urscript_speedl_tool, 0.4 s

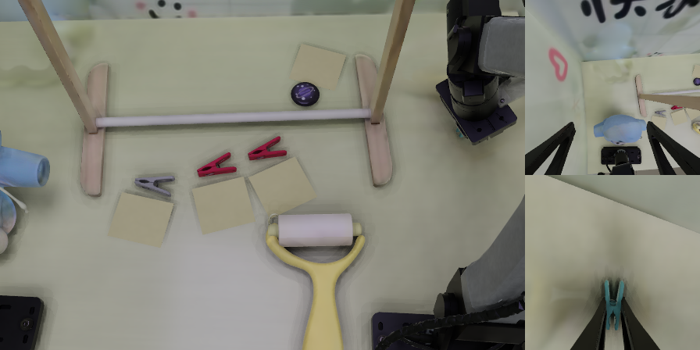R 310 689 405, 37 92 13, 37 -2 -93, 19. L -420 381 394, 2 87 49, 100 1 -5, 93. Camera 703, -1 90 43, 100 1 0

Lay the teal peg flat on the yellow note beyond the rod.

speedl(in_tool([0.020, 0.001, -0.048, 0.02, 0.00, -0.01]), a=5) # right
rq_move(231) # right
speedl(in_tool([0.000, 0.000, 0.000, 0.00, 0.00, 0.00]), a=5) # left
rq_move(0) # left
